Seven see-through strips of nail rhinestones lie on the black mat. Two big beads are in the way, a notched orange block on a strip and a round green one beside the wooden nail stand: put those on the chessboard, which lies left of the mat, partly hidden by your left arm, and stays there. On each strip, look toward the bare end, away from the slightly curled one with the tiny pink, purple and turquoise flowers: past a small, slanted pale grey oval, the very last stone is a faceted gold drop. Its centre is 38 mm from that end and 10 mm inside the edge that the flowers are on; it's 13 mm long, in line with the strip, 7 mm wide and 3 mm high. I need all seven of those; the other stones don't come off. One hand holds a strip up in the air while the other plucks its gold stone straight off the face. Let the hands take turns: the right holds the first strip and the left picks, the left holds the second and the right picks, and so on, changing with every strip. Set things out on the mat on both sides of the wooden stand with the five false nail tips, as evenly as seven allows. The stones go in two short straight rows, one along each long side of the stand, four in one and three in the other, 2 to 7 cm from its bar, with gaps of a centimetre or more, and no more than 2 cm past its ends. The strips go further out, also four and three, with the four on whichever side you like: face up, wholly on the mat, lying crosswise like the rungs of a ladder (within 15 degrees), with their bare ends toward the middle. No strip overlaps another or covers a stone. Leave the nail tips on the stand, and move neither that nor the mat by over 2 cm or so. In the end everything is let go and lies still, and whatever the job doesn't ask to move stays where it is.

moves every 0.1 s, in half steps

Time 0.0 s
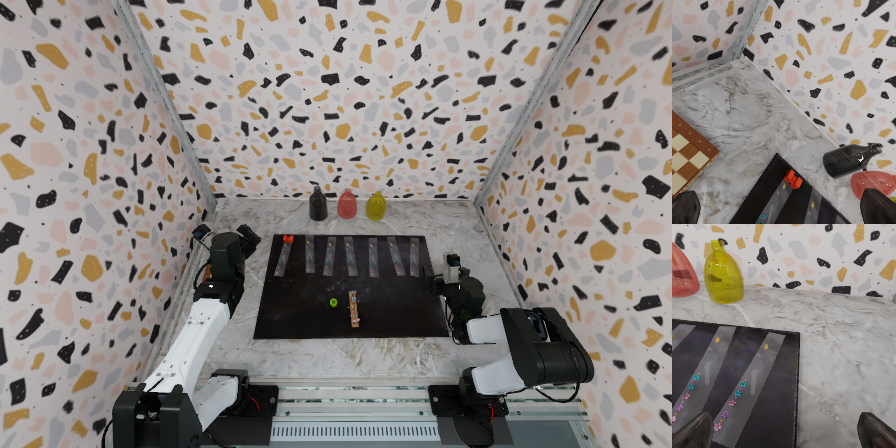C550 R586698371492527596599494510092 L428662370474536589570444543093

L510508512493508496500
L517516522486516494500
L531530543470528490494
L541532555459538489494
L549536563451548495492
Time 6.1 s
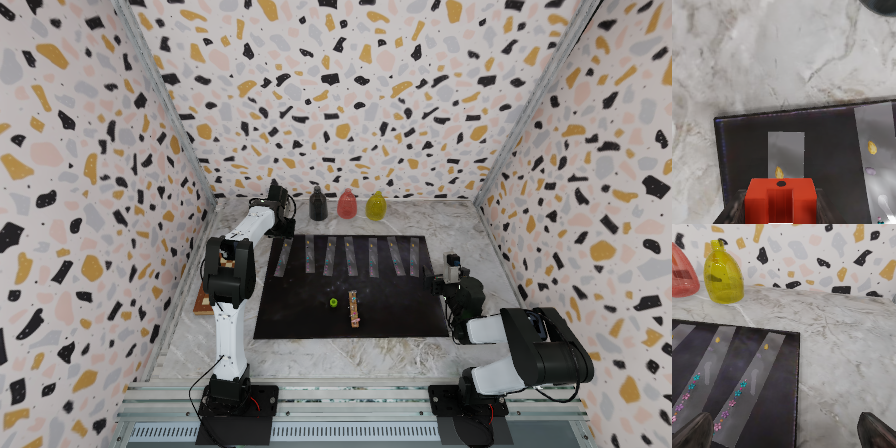C550 R586698371492527596599494510092 L452703405503592540600499493036

L360432432518462499490
L347468423511458501490
L352480420509458502490
L357474422511460501490
L363466427515460502490
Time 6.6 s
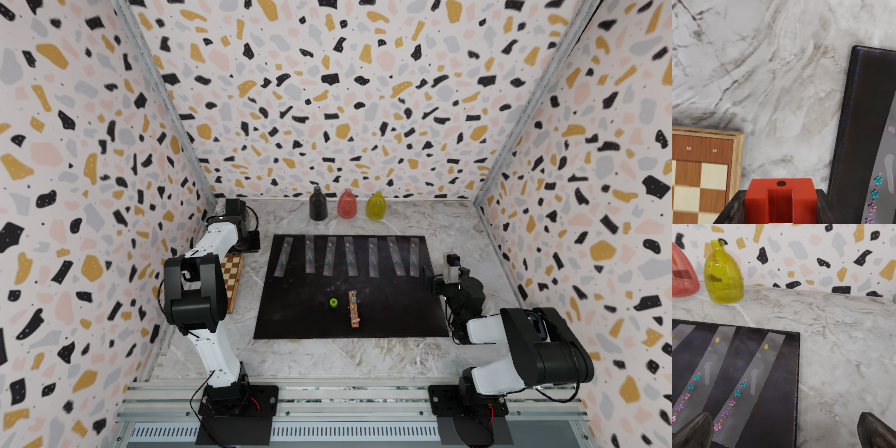C550 R586698371492527596599494510092 L423701386493592539598500518036

L363464429515462502490
L387492439506468500490
L410522447498474499490
L451546468491486496490
L478558481486494496490
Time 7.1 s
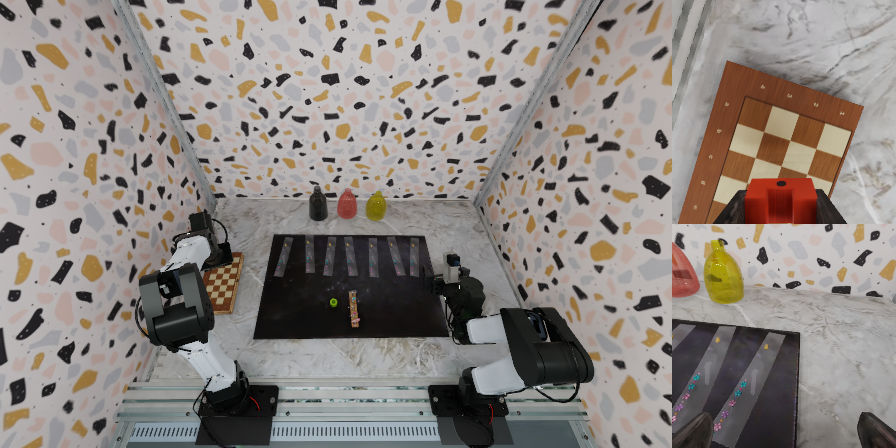C550 R586698371492527596599494510092 L404705374487593534593500537036

L494550495489500497490
L497536497493500498490
L496512501
L494500502
L494498502
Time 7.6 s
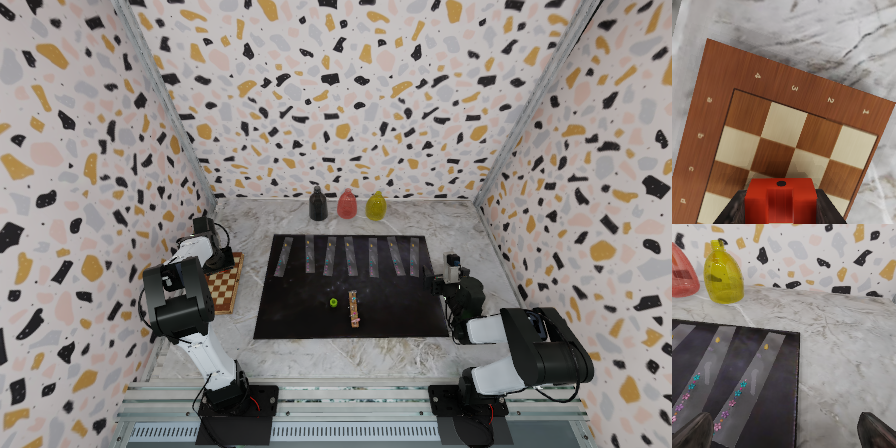C550 R586698371492527596599494510092 L404711373488595530593500536036

hold
hold
L498500501502498499517
L498500501502498499517
L498500499500498500513
